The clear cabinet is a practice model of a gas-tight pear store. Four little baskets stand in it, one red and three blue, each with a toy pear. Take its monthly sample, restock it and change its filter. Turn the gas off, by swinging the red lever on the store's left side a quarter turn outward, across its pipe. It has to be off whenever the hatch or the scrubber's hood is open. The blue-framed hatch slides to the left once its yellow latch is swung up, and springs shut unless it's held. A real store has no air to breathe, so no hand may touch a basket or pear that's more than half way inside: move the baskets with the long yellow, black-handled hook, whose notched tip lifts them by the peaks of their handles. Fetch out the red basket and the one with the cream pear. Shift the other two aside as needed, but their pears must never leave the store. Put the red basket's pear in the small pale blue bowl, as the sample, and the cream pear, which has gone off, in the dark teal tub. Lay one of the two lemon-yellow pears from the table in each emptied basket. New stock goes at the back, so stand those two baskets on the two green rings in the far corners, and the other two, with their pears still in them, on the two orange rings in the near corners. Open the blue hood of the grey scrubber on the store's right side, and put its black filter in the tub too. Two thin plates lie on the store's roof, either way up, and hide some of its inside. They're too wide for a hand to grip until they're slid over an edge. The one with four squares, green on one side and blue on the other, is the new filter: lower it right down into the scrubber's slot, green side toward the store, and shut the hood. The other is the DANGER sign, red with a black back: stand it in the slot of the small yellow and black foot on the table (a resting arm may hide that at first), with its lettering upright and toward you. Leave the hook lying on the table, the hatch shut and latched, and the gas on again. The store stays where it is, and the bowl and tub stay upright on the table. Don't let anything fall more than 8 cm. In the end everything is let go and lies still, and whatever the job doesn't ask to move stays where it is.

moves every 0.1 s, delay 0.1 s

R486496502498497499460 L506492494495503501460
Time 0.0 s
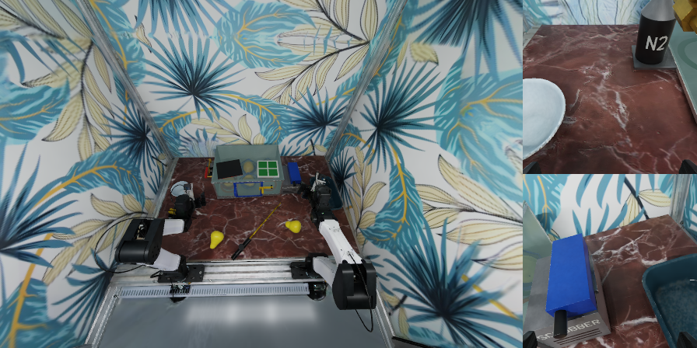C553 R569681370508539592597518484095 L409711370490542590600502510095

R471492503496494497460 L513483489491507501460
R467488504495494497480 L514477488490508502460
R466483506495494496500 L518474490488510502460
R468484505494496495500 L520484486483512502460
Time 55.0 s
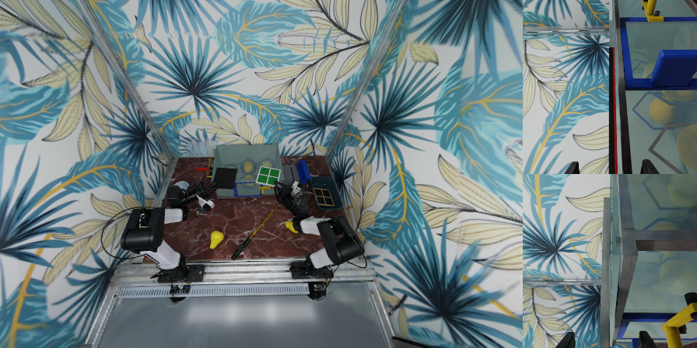C553 R522683371446501584500600499043 L445682366585500552500600500043

R499498502
R499498502
R499498502
R499499502
hold
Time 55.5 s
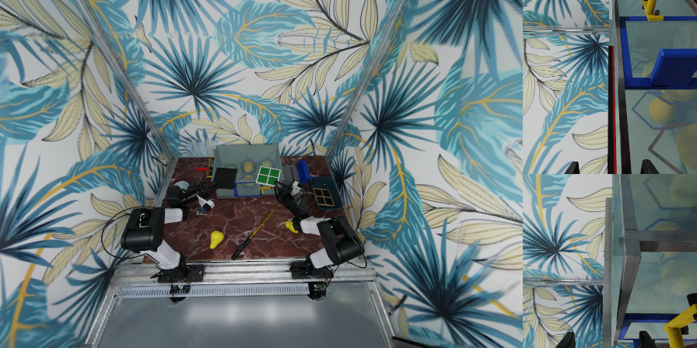C553 R522683371446500584500600499043 L445682366585500552500600500043

hold
hold
hold
hold
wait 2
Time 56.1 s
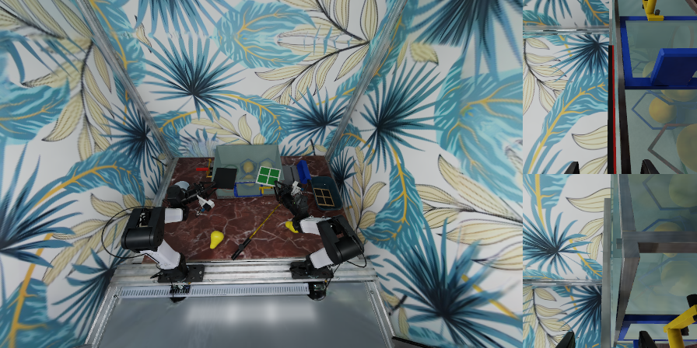C553 R522683371446501584499600499043 L445683367585500552500600500043

hold
R500499500500500500460 L500499500501500500460
R500499500500500500460 L500499500501500500460
R500500500500500500478 L500499500500500500479
R500500500500500500495 L500499500500500500495
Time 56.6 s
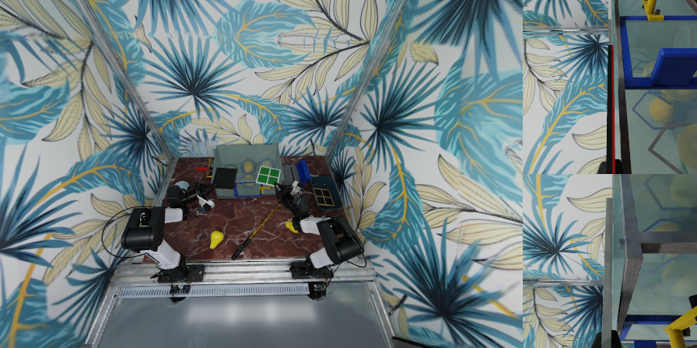C553 R522683371446500584499600499004 L445683367585500552500600500005

L500499500500500500495
L500499499500500500495
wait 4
R502499485498501499496 L501494488
R504496470496501498496 L502488477498501500495
R505497469496501498496 L502488476
R507485475498501496496 L500486474499500501495
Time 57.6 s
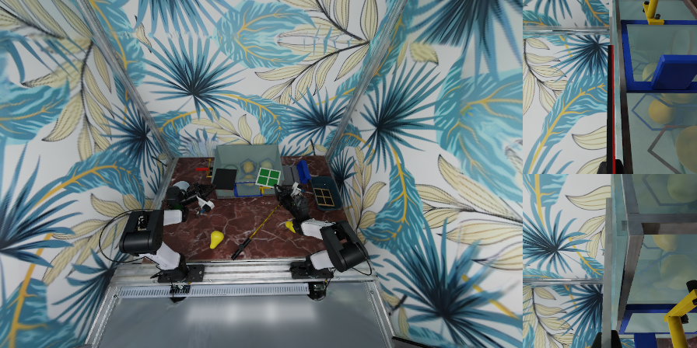C553 R522681367446502584500600498004 L445681364585500553500600499005

R506478484498500493496 L497491473497498501495
R505474485499499491496 L495494471496497501495
R505463491499496488496 L493495473494495502495
R506463496498493484496 L489500476491492503495
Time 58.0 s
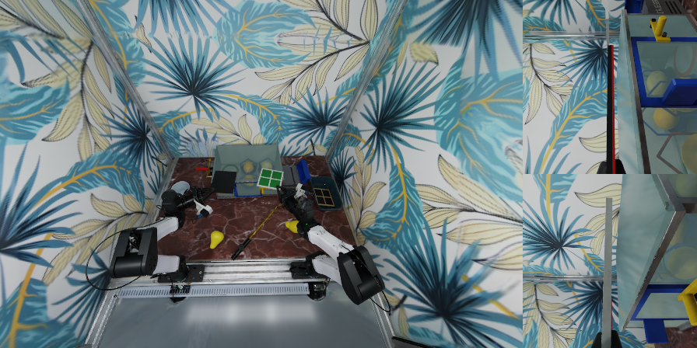C553 R524672361447504584503600498004 L446675355585501553500600498005

R506468498495492482496 L487505478489490503495
R509471503492491477496 L485501479488488504495
R509474507489490474496 L484496480488487504495
R512473509490490472496 L482496479487486504495
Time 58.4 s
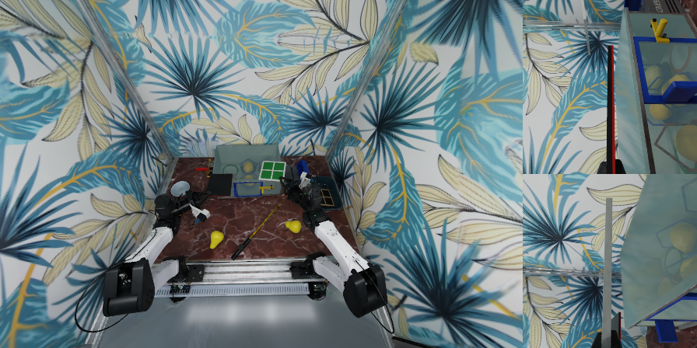C553 R526656364444513582518598497004 L443671348580506560498600492005

R513478506492490472496 L482496478486486504495
R509496498492491478496 L486502484488489503495
R510503498493491478496 L487504482486489503495
R512504501493491477496 L486504480486488503495
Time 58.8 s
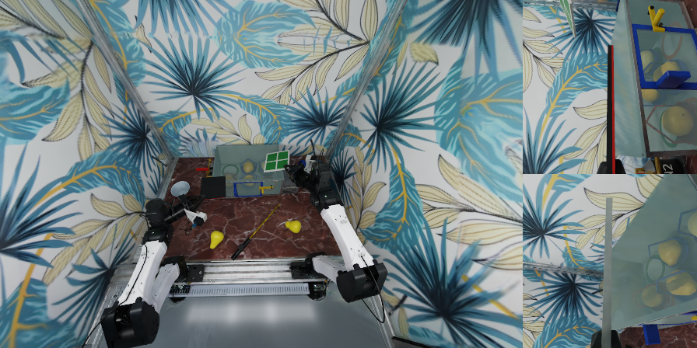C553 R530644369445530578541591494004 L439667341571514569497598483005

R519500508495493474496 L483499477486487505495
R524499509497494472496 L483495474487487506495
R524505507496494471496 L483498476486487507495
R524508506495493470496 L483504478485487507495
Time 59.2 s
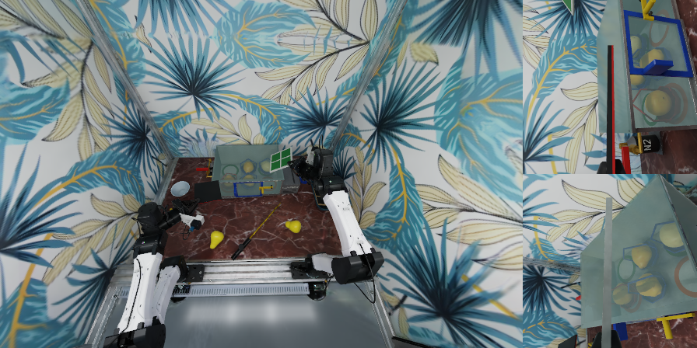C553 R535643374450546574561579492004 L435664334560525576496596472005

R524510506494493470496 L482511483482487508495
R524509506494492470496 L481513487481488508495
R525511506494492470496 L482510488483489510495
R525513506494492471496 L483509488484490511495
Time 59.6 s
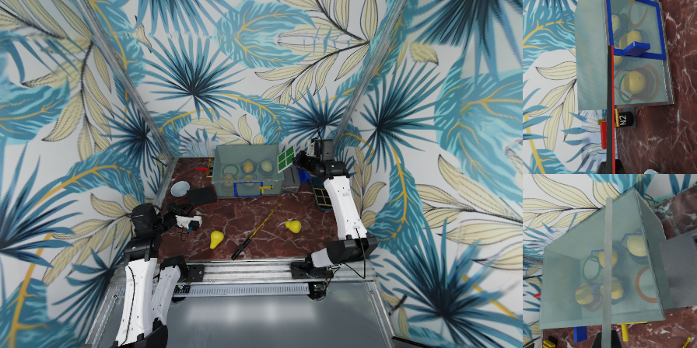C553 R541643379461561569581559494004 L430665329548541577496589455005

R525521506494492471496 L484506487486491512495
R524526507495492471496 L483504487487491512495
R522534509496493472496 L484504488487491510495
R519538512497493474496 L484504488488490509495
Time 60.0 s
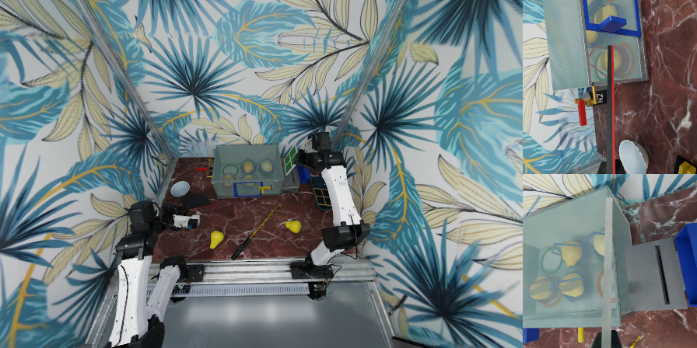C553 R547649383475573563594535498004 L425666326535557574493581441005

R516534512498494478496 L487503490490492507495
R514534513498494480496 L488499492493492507495
R512530514500494482496 L489497495495493507495
R512526513500495484496 L490495497496495506495
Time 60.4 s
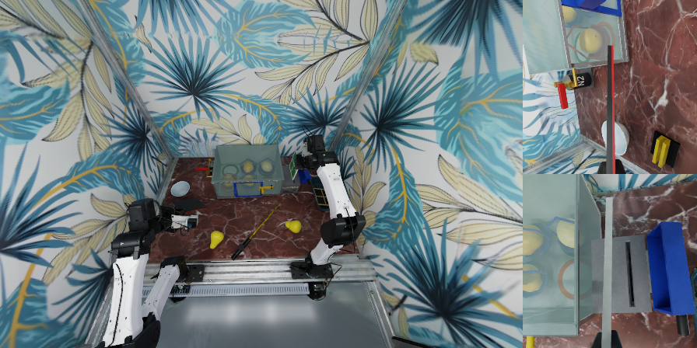C553 R551660386488580559599514501004 L421667324524568570492573432005

R510521512501496487496 L491495498497495505495
R507513509502497491496 L494496499499497503495
R504510509502497494496 L497496499
R502508510503498497496 L499496500
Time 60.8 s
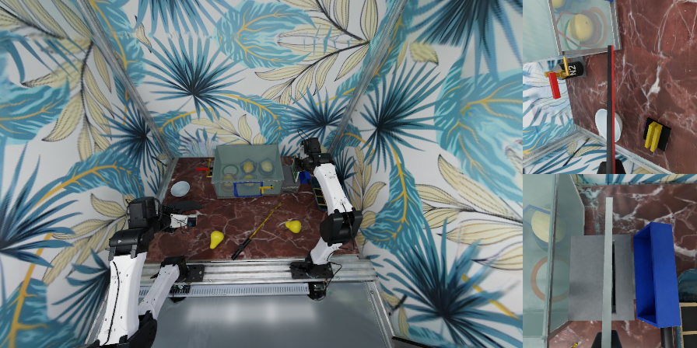C553 R554667389495582558600503504004 L419667323517572567492569428005

R501509511503499498496 L500495500
R501511510 L500494501
R501511510 L501494501
R500510510502499499496 L501494501
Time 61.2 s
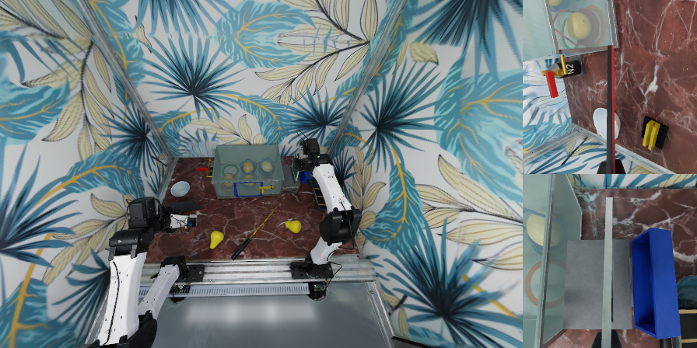C553 R554669391496580559600501505004 L419667322516572567492569428005

R500509508 L501494501
R501507506 L501494501
R501505505 L502494501
R501504504 L501494501
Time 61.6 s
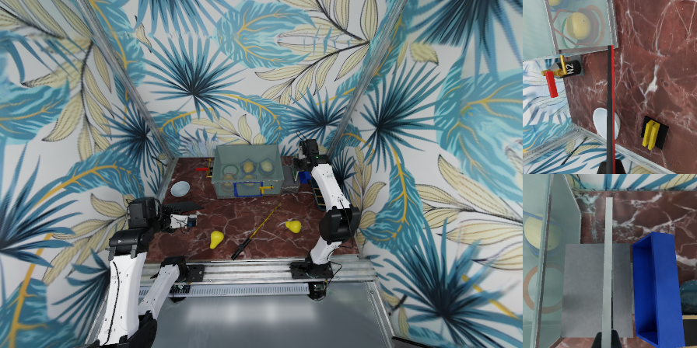C553 R554671393496580560600501505004 L419667322516573567492569428005

R501504503 L501494501
R501504502 L501493501
R501504502 L502494501
R501504501 L501493501
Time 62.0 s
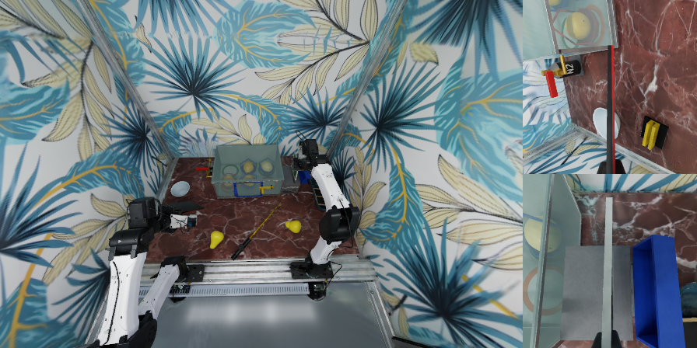C553 R554671394496579561600501505004 L419667322516573567492568428005

R501504501 L501493501
R501504501 L501493501
R501504500 L502493502503501500495
R501504500 L502493502503501500495
R501503500 L501493502503501500495
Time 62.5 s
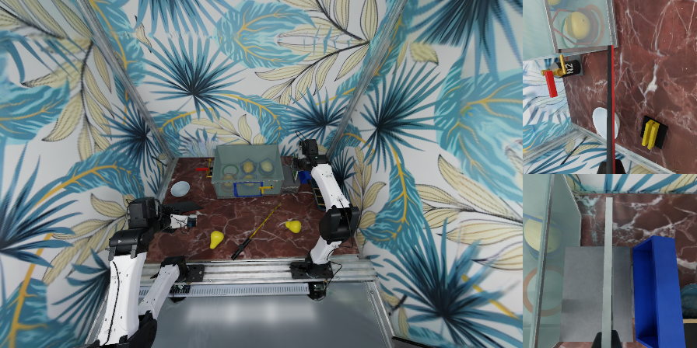C553 R554671394496579561600501505004 L419667322516573567492568427005

L501493502503501500495
L501493502503501500495
L501493502503501500495
L501493502503501499495
L502493502503501499495
L502493502503501499495
L503493501503501499495
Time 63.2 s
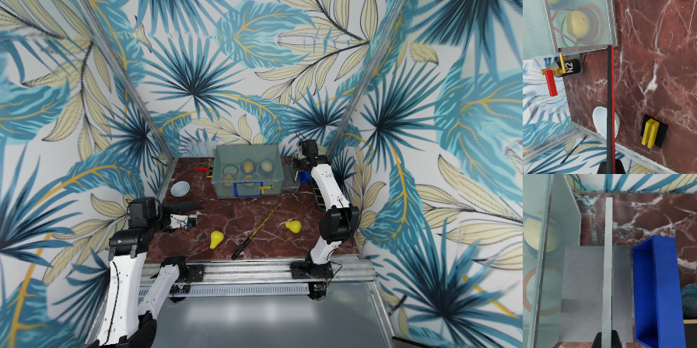C553 R554671394496579561600500506004 L418667322516573567492568427005

L502493502503501499495
L502494502503501500495
L502493502503501500495
R501498499503500500496 L494498506498499506495
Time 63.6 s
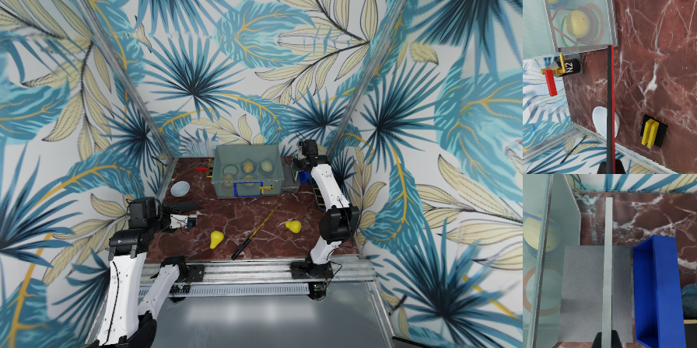C553 R554672394496579561600500506004 L419667322515573567492568427005

R500496498506500500496 L486503510492496511495
R500499498506500500496 L480508513488494516495
R501494499507500500496 L476511512486492519495
R501489502510500500496 L473511510486491521495
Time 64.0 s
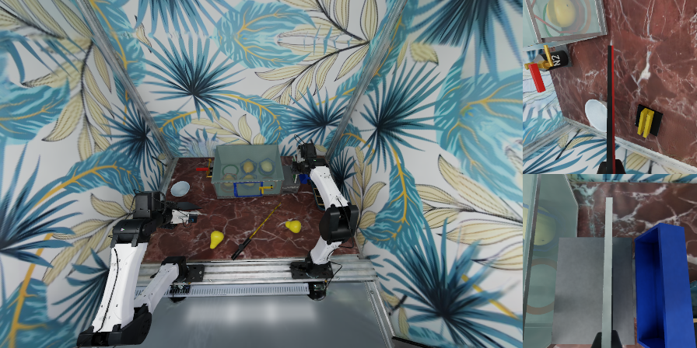C553 R554678393497581559600500506004 L416669326506581559488559420005

R500491502512501500496 L472509509486491521495
R500497500514501500496 L471509510486492522495
R501504500515501500496 L471511511485493522495
R501514500512501500496 L471511513486495523495
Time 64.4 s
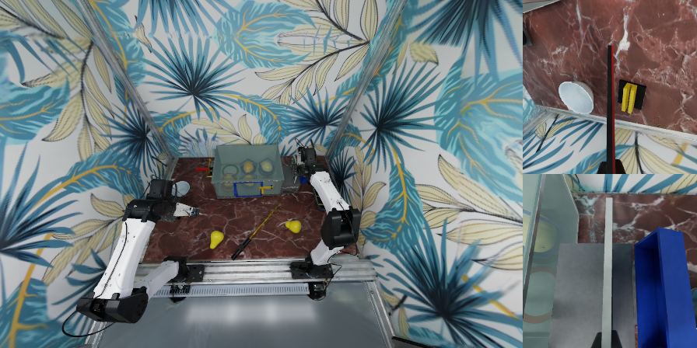C553 R554680393496575566600500506004 L409675330486590542483539410005

R501515499509501500496 L471511515486496524495
R501514500507501500496 L471512517486497524495
R501515500506501500496 L471512518485498524495
R501520501503501500496 L471515519485499524495
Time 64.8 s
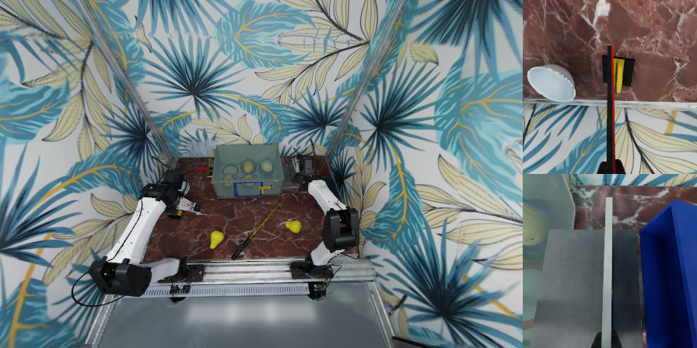C553 R554691392496572569600500506004 L402681336465590525481519404005

R501524502501501500496 L472517519485500524495
R501516502 L479510511490501518495
R501514502 L485511507494502514495
R501509501 L489511502496503510495
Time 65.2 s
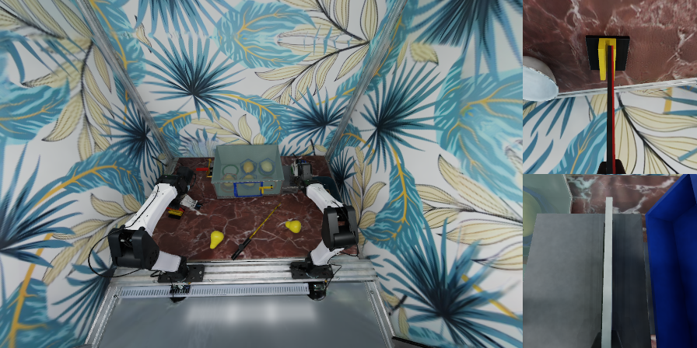C553 R554698392496572570600500506004 L395688343449585512481502402005

R501507501 L491518500495503509495
R500507501 L492523498493503507495
R500506501 L493519498494503506495
R501503500 L494514498495503505495
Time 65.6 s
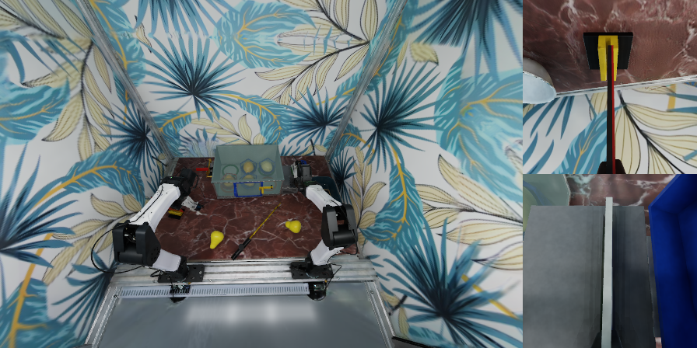C553 R554701392496572570600500506004 L394693344444582511480499402005

L494511497496502505495
L495510495496502504495
L496506496497502503495
L497502497498501502495
